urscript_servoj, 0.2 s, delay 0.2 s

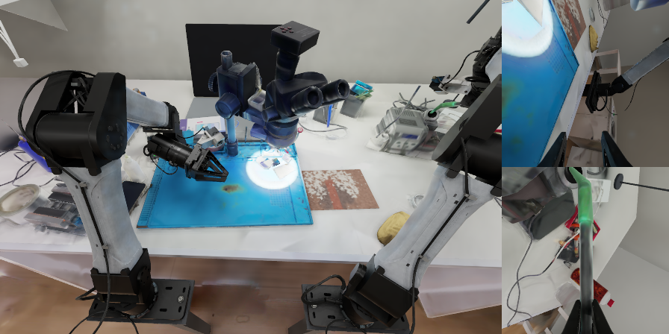R joints -35 125 126 -44 21 -89, 441 -619 240, 34 -69 -64, 54 -41 73, 11. L joints 0 115 72 -85 65 54, 264 75 118, -26 -90 -34, -32 -25 91, 36. Camera -79 -11 546, 66 2 -75, 3 -100 0
servoj([-0.6155, 2.1803, 2.1929, -0.7672, 0.3729, -1.5560]) # right
rq_move(225) # right
servoj([-0.0082, 2.0132, 1.2629, -1.4763, 1.1355, 0.9469]) # left
rq_move(159) # left

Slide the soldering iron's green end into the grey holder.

servoj([-0.6218, 2.1883, 2.2101, -0.7561, 0.4121, -1.5570]) # right
rq_move(255) # right
